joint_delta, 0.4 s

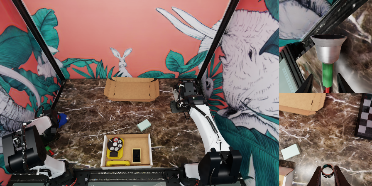R joints 4 77 71 -53 -3 -5, 330 -270 193, 49 8 -87, 17 -99 1, 20. L joints 24 88 45 -48 -34 -29, 171 479 40, -23 50 -83, 72 -49 -49, 44. Camera -126 -58 870, 64 -1 -77, -1 -100 0

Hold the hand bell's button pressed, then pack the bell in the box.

R500500500500500500496 L522520479565502540499
